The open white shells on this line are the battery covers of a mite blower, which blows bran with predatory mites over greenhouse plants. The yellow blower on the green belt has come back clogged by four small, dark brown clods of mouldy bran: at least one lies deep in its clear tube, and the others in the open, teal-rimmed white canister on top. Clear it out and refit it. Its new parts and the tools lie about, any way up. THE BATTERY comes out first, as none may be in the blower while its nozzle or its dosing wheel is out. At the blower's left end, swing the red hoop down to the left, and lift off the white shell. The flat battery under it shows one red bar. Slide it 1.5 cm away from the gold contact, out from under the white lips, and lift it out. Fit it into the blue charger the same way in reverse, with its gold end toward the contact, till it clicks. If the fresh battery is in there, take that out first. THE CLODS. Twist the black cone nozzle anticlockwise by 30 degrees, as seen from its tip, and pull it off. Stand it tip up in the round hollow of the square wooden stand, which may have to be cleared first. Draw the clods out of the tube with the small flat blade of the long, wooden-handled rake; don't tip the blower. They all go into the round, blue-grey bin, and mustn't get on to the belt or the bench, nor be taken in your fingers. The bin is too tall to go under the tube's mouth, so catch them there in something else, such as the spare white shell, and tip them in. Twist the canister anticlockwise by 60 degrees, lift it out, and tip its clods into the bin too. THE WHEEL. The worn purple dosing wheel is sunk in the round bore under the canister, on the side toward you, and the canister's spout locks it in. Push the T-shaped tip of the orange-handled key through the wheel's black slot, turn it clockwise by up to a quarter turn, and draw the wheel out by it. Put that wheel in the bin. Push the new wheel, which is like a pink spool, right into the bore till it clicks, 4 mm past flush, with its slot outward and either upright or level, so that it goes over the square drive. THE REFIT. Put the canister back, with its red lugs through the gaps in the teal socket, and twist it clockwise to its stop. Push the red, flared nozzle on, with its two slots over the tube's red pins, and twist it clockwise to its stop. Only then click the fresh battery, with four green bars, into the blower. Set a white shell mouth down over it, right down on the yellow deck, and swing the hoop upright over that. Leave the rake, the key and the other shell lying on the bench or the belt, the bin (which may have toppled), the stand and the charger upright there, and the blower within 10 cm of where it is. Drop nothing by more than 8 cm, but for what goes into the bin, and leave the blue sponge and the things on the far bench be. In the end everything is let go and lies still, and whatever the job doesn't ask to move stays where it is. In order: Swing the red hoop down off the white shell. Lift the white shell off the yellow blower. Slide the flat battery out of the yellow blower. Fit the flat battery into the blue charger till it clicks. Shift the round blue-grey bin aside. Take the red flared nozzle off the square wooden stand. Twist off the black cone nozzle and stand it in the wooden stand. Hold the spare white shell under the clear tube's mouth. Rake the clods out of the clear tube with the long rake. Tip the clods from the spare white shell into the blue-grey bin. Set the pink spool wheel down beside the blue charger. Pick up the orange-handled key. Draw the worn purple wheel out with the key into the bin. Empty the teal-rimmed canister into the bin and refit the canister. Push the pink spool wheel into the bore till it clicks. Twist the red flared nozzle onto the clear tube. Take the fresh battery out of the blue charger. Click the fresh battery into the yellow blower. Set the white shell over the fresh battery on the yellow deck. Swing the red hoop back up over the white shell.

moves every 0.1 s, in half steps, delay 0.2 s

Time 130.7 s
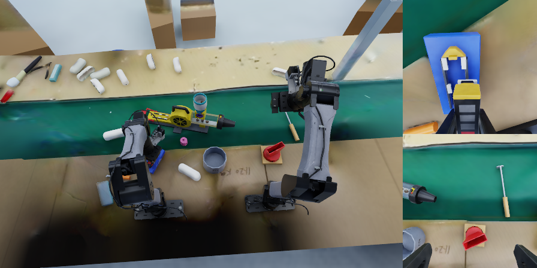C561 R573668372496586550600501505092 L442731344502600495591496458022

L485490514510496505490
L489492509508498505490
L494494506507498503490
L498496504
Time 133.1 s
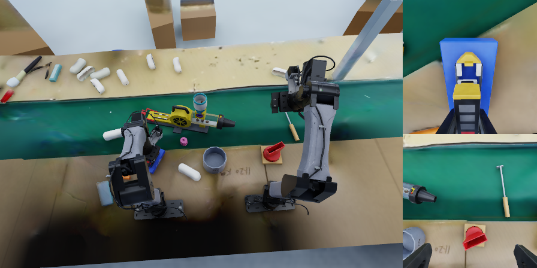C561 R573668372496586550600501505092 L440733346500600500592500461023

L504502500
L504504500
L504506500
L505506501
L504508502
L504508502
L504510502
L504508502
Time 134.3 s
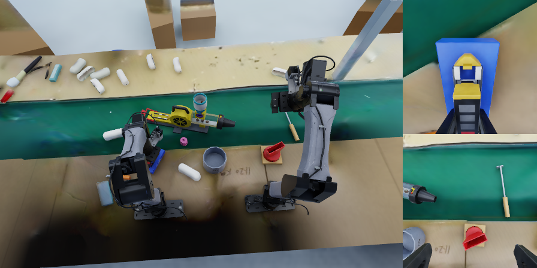C561 R573668372496586550600501505092 L440735346500600499592500461023

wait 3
L502498511504500500508
L502500520509500499500
L504500526512500497500
L505498532514500496500
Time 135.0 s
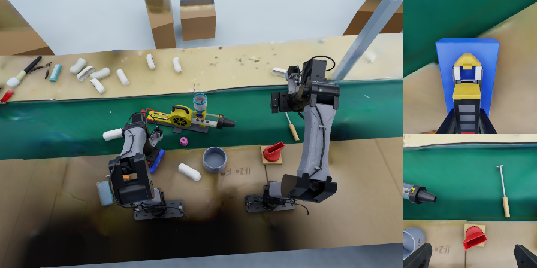C561 R573668372496586550600501505092 L440735346500600499592500461023

L506500534513500499500
L507500535512500500500
L509498541512500500500
L508496549513500499500
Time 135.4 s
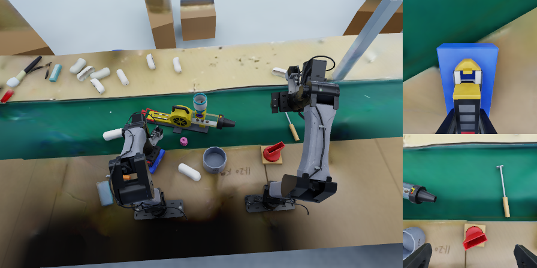C561 R573668372496586550600501505092 L440735347501600501592499460023

L511492554513500499500
L513490557516500500500
L510488552514498501500
L507484547514498501500
L506482541514498501500
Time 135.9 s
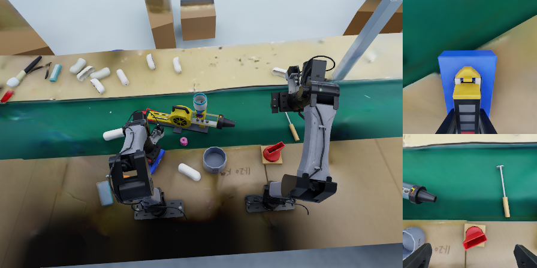C561 R573668372496586550600501505092 L441735349502600501592499460023

L504482537514498501500
L503484528510498501500
L502486522508498502500
L501486518505498504500
L500488512502498503500
L499490505500498504500
L499492503499498505500
L497492499496498505500
L497492499496498505500
L497492499496498505500
L498492501499498505500
L498490501499498505500
L500500500500500500500
hold
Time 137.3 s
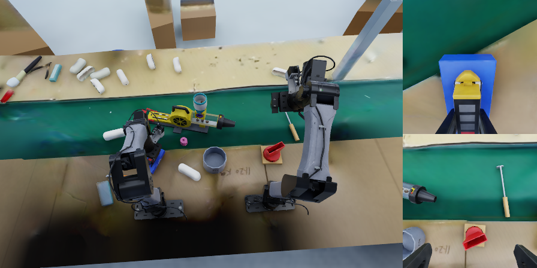C561 R573668372496586550600501505092 L442735350502600501592498460023

hold
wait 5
L500500500500500500514
L500500500500500500514
L500500500500500500508
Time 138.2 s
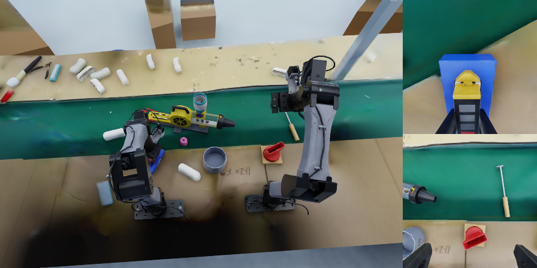C561 R573668372496586550600501505092 L442735350502600501592499460025

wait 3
R491510505501494497500 L502486492497500499500
R482518509502488492500 L503470482493500500500
R457544507497476488500 L501454483495496499500
R438558502494464483500 L501440486496490500500
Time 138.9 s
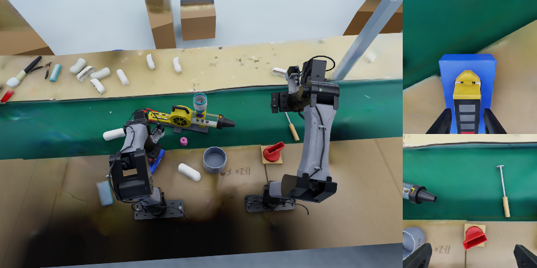C561 R572669372496587549600502506092 L442735350502600500592498460036

R417570489489454478500 L491424489504470500500
R406576480484446477500 L482408490513450502500
R399578472479442477500 L468392489522432501500
R399580472477440477500 L462384490526422501500
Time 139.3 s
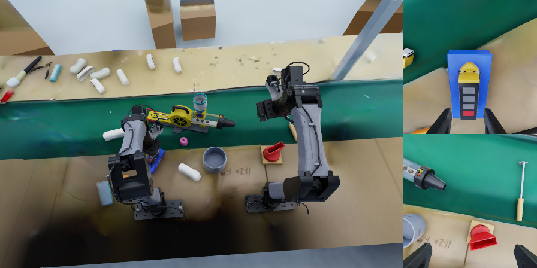C561 R559681370491591539596498527092 L441727351501600501594499465036

R398590475477440477475 L457382491529418501500
R394600475474440476475 L457382491531418500500
R396604471475442478465 L456388489531422500500
R396600471478442478477 L453390488532426499500
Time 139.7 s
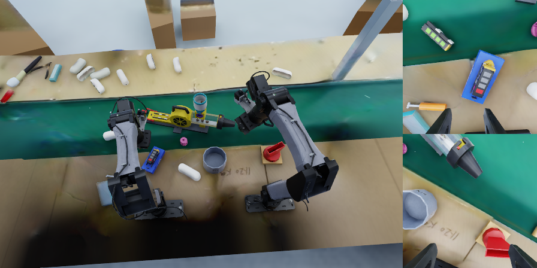C561 R543691365489596526583495555080 L435712352497599516600504495036

R410592470480448479471 L462410490529444501500
R421584470481452481481 L470426492523460503500
R445568475485464483482 L483454491515474502500
R463554478486472485491 L488472491509482504500
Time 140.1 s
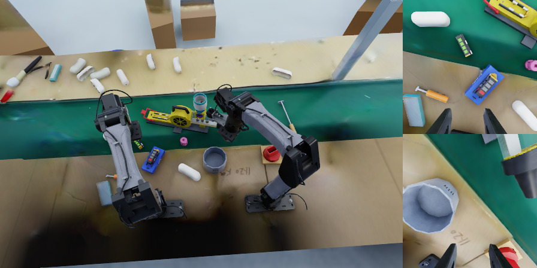C561 R522708359494600507558498581033 L428694353489594531595501530036

R484534484491484489500 L492482491507488503500
R497518490495490491500 L492484491507490503500
R504508495499494494500 L493482492507492503500
R504508495499494494500 L493482492507492503500
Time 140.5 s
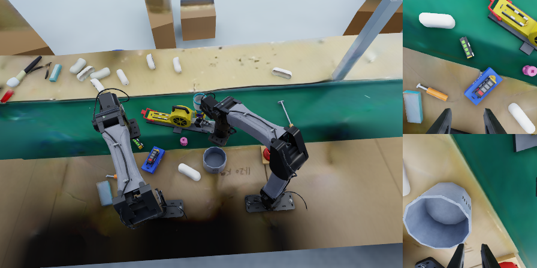C561 R515716356498600501547500588020 L427692353488594532593500536036

R504508495499496494500 L493484492505494504500
R506508494497496495500 L493488497504496502500
R506508494497496495500 L496494500
R507508496497498495500
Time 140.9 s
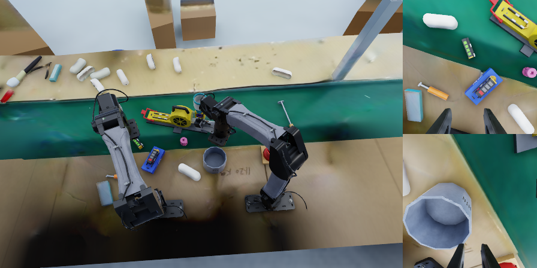C561 R515716356498600501546500589020 L427690352486593534592500538036

R506506494497498495500
R504504495
R504502495
R504500495
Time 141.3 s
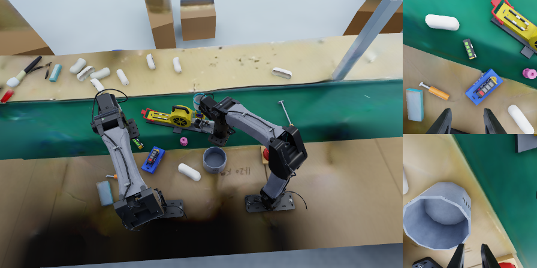C561 R515716356499600501545499589020 L426690352485593534592500539036

R504500495
R504500495
R504500495
R504500495
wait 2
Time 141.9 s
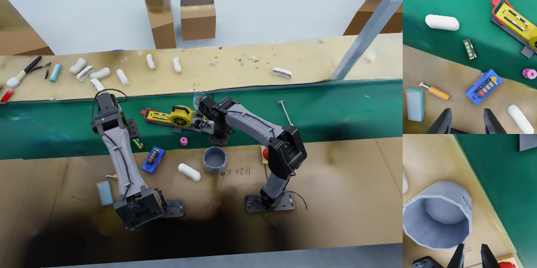C561 R515717356500600500545500589020 L426689352485593534592500539036

hold
hold
R492516507505500504500
R485532514508500509500
R483550515508500509500
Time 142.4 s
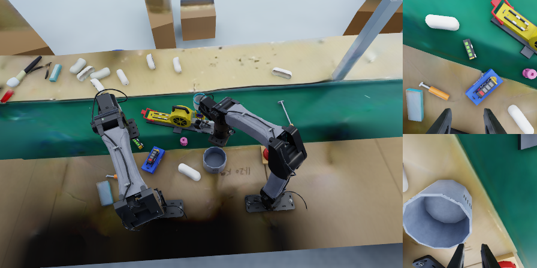C561 R515717356501600500545500589020 L426689352485593534592500539036

R477556521512500512500
R481554516508500509500
R487552510504500507500
R486534511504500507500
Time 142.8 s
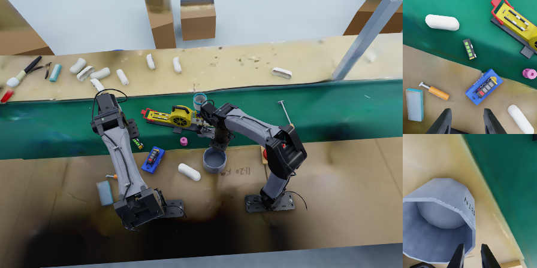C561 R517725354502600498545501589020 L426689352485593534592500539036

R483516515507500508500
R481504519508500509500
R483502518507500508500
R483502515507500508500
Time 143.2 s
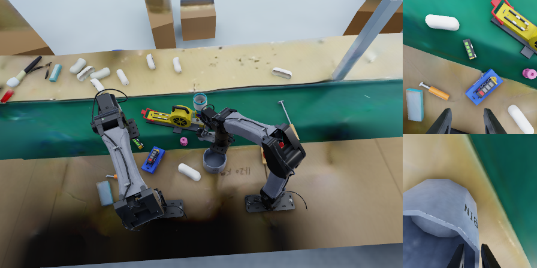C561 R517730353502600498545501589020 L426689352485593534592500539036

R485500514506500506500
R487500510503500505500
R492500507
R493500504
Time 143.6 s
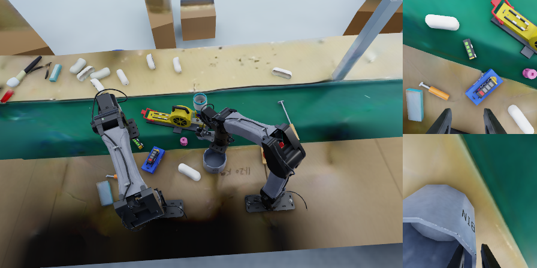C561 R516730355501600500545500589020 L426690352485593534592500539036

R495500503
hold
hold
hold
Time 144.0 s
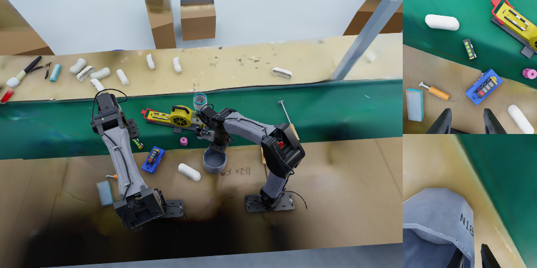C561 R516731355500600500545500589020 L426690352485593534592500539036

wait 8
R500498500501500502481
R500498500501500502481
R500498500500500500495
hold
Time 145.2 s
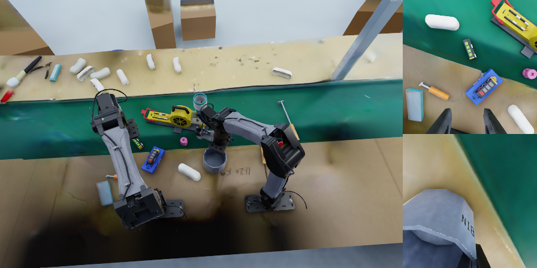C561 R515731355500600500545500589005 L426690352485593534592500539036

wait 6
R506484494499500498497
R513468487495500496497
R513452487495504496497
R513442487495508496497
R532442479498528497497
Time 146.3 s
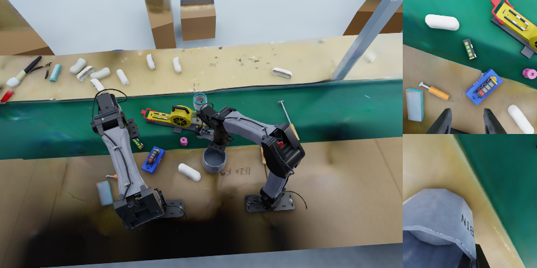C561 R515729356500600500545500589005 L426690352485593534592500539036

R551446472499546498497
R590458455499566498497
R623472445499576498497
R623500445496574498497
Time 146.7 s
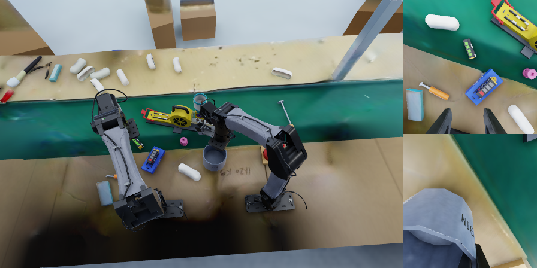C561 R517722355499600501554500584005 L426690352485593534592500539036

R599518452496566498497
R556540469499544498497
R532552483500526500497
R515548493503514501497
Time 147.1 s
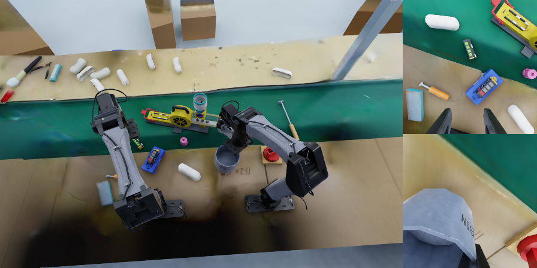C561 R533721348500600501578500562005 L426690352485593534592500539036

R508536502505510501497
R505530504505508501497
R507530500503506501497
R510524497
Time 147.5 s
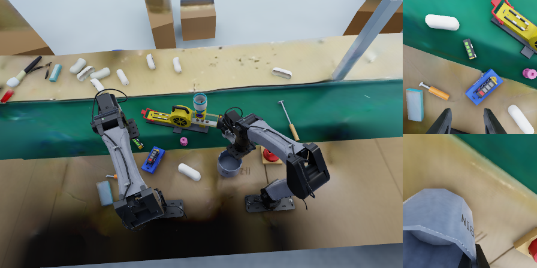C561 R536727346501600499582500558005 L426690352485593534592500539036

R511518496
R510514497
R510512497
R510512497499506498514
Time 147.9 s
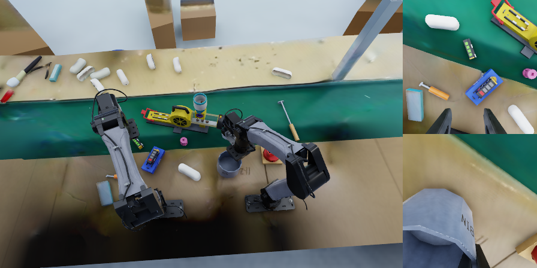C561 R536729346500600500582500557005 L426690352485593534592500539036

R511512496499506498514
R511512496499506498511
R509510495
R505506497
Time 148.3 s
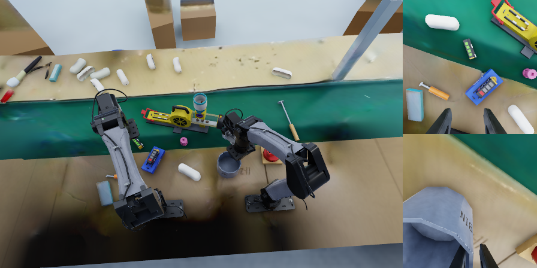C561 R536729346500600500582500557017 L426690352485593534592500539036

hold
R504500502502500499508
R509500504500498500508
R510498505500500500512
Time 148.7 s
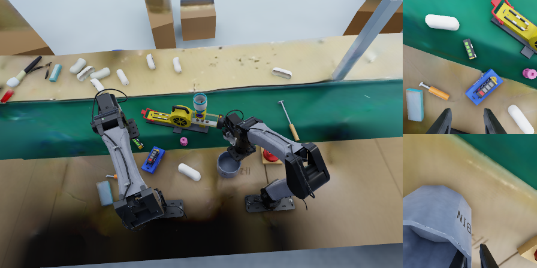C561 R537731346501600499583500555019 L426690352485593534592500539036

R510498505500500500508
R504498502
hold
R505486492497494499500
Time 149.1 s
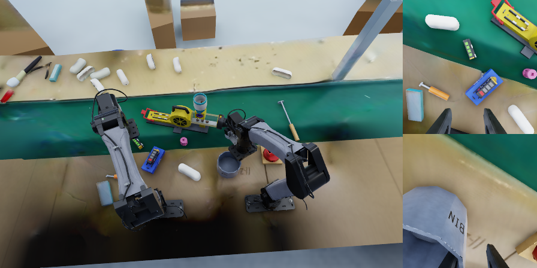C561 R538731346501600499585500553032 L426690352485593534592500539036

R508472486495494496500
R508458486495494496500
R507444489496494498500
R502436492497494499500
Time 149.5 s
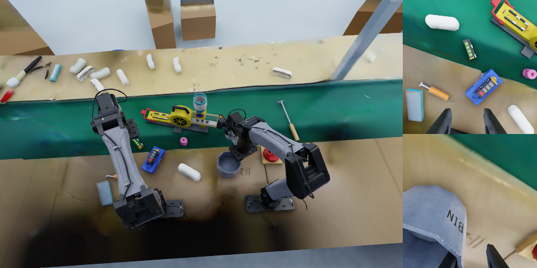C561 R539731346501600498585500553032 L426690352485593534592500539036

R504438491497494499500
R501440495499494498500
R500442500500494500500
R499454498
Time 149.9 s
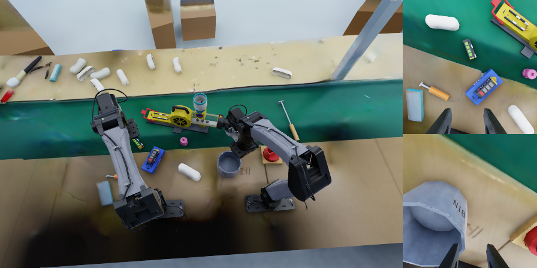C561 R538724347501600499585500553032 L426690352485593534592500539036

R501468495
R505480490497494499500
R504482491499494498500
R503482493
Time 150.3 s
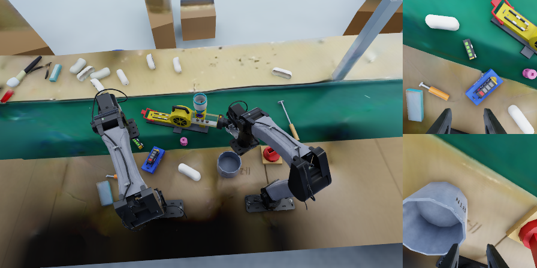C561 R538719348500600500585500553032 L426690352485593534592500539036

R503482493
R501484495
R499488498
R499494498
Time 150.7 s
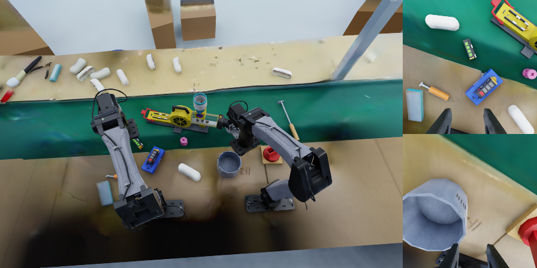C561 R538718347500600499584500554032 L426690352485593534592500539036

hold
hold
hold
hold
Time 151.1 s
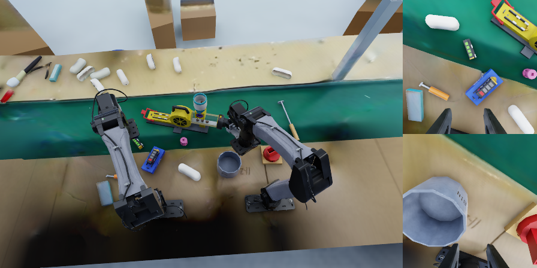C561 R539717347501600499584500555032 L426690352485593534592500539036

R501486497499504498500
R506472494496510498500
R509468499502530499500
R515476502506550499500
R529486506510568497500
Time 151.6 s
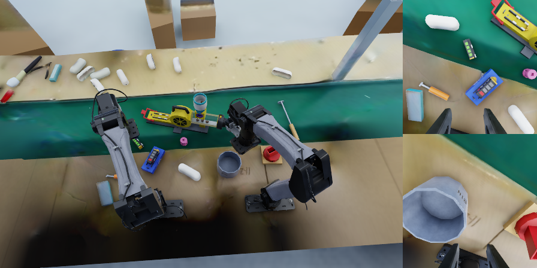C561 R538715347500600499584500554032 L426690352485593534592500539036

R539486511512580497500
R552494517516586495506
R562500518515588493506
R569510517514588492505
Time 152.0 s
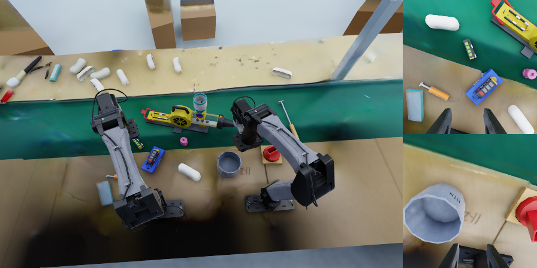C561 R541711348500600504596499528033 L426690352485593534592500539036

R572520515511588491500
R574526514514588492500
R573526517516588492500
R571524518519588493505
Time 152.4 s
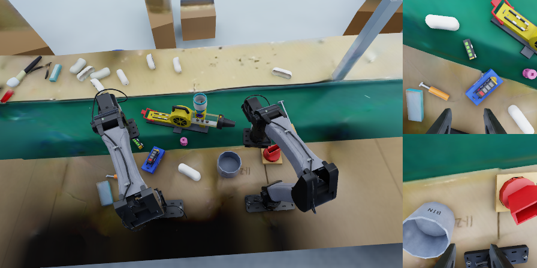C561 R551710350505599509599496486039 L426690352485593534592500539036

R569520522520588495505
R566520521522588494505
R566520521522586494500
R564520517519582493500
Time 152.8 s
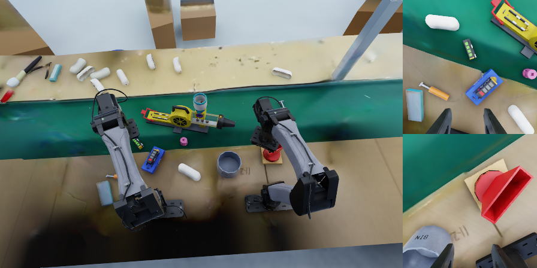C561 R562712350512599511585496447043 L426690352485593534592500539036

R564520517519578493500
R552520513514560492500
R540522509509544492500
R527518507506526494500
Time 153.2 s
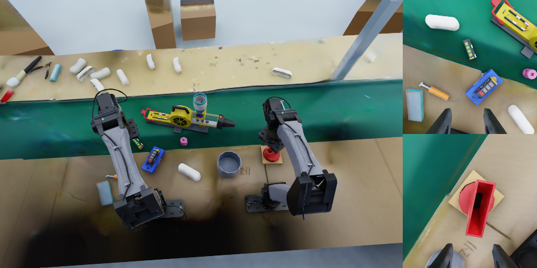C561 R570713351518598512559499419045 L426690352485593534592500539036

R520518506504518495500
R516518507503512493500
R513518506503510493500
R514518503501508495500
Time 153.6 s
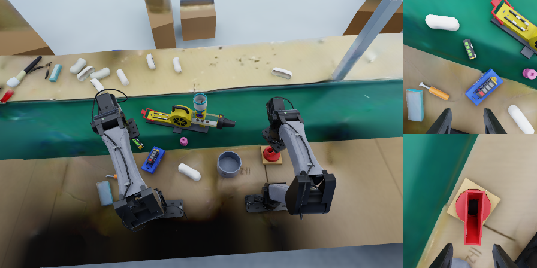C561 R573713352519597512549501413045 L426690352485593534592500539036

R512518504501508495500
R510512505502506496500
R508508505
R505504504
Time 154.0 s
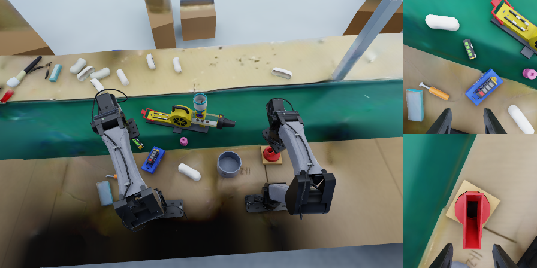C561 R574714352521597512547501412045 L426690352485593534592500539036

R503502501
hold
hold
hold
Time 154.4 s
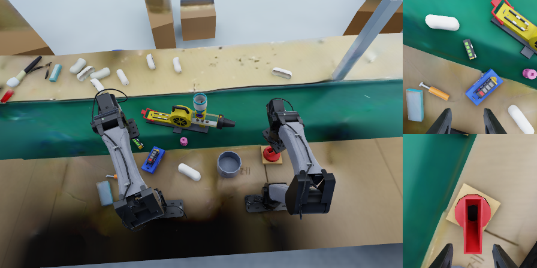C561 R575715352522597513546501411045 L426690352485593534592500539036

hold
R502516511502498499500
R507532524508496498500
R510552524508496498500
R513558525508496498500
R511556514502496499500
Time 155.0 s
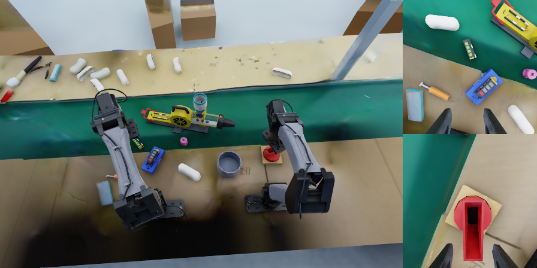C561 R575719353523597513545501411045 L426690352485593534592500539036

R510550505497496499500
R505530504
R501512506
R499500510
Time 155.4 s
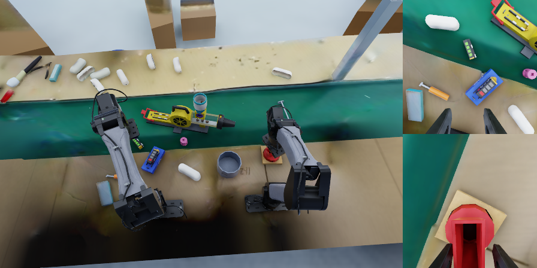C561 R577728353523597511544499410045 L426690352485593534592500539036

R500500507
R500500504
hold
hold
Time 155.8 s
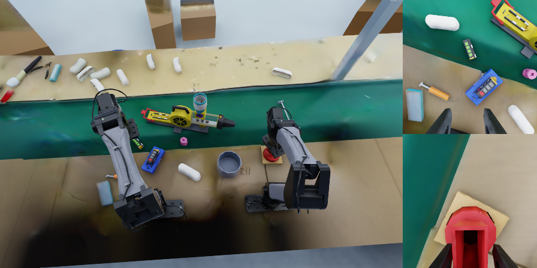C561 R577729353523597512545500410045 L426690352485593534592500539036

hold
hold
R497500499500500500460
R497500499500500500460
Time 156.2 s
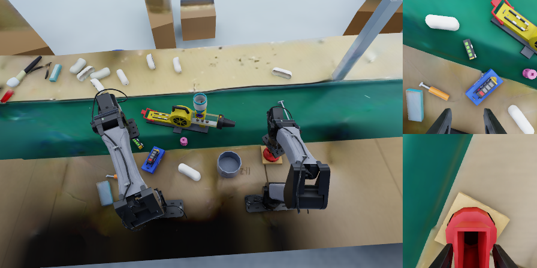C561 R577729354523597512546500411045 L426690352485593534592500539036

R497500499500502500476
R499500498500502500476
R499500498500502500476
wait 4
R500492496497500499490
R500484493
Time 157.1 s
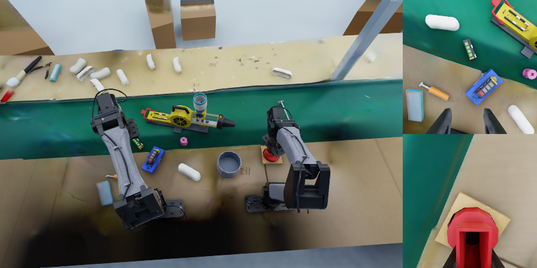C561 R577729354523596512546500411026 L426690352485593534592500539036

R499478491496500500490
R500470488
R499454491495496499490
R498442492495492499490
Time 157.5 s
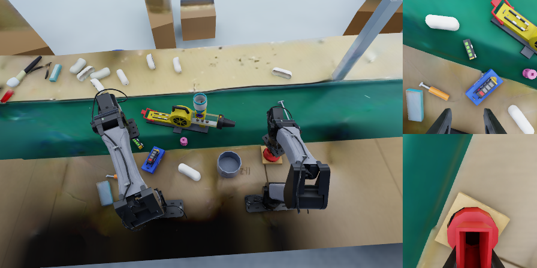C561 R577729354523597512545500411026 L426690352485593534592500539036

R492434519497470499490
R487434545498450501490
R479444592500428500490
R467460627498414501490
